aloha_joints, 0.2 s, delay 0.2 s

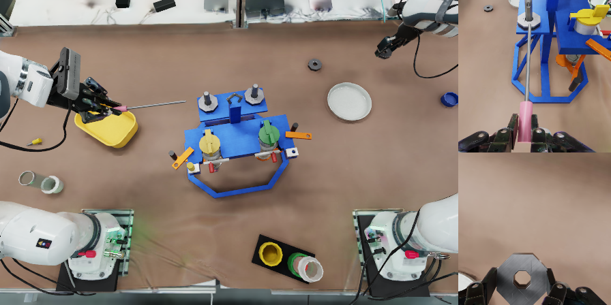R joints -6 33 -2 -95 11 134 -34, 700 -591 119, 11 13 -99, 33 -94 -9, 58. L joints -14 -45 8 -159 -34 121 88, 331 367 331, 10 -59 -80, -99 -16 0, 16. Camera -14 30 934, 33 2 -94, 0 -100 -2
[-0.242, -0.793, 0.148, -2.771, -0.594, 2.119, 1.532, 0.18, -0.109, 0.577, -0.028, -1.664, 0.195, 2.335, -0.591, 0.69]

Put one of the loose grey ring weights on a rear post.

[-0.243, -0.787, 0.148, -2.768, -0.594, 2.119, 1.533, 0.01, -0.050, 0.513, 0.042, -1.573, 0.214, 2.150, -0.546, 0.22]
